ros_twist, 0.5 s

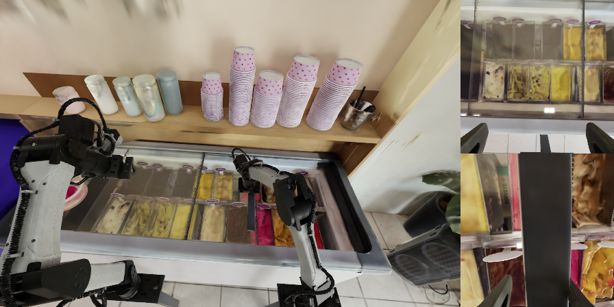R 427 -113 25, 20 -13 -97, -3 -99 13, 49. L 274 355 344, 47 0 -88, 2 -100 1, 94. Camera -75 -18 836, 68 2 -73, 6 -100 3

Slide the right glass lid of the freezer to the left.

right_twist: {linear: {x: -0.001, y: 0.025, z: 0.031}, angular: {x: 0.03, y: -0.02, z: 0.01}}
right_gripper: {position: 0.048}
left_twist: {linear: {x: 0.000, y: 0.000, z: 0.000}, angular: {x: 0.00, y: 0.00, z: 0.00}}
left_gripper: {position: 0.094}
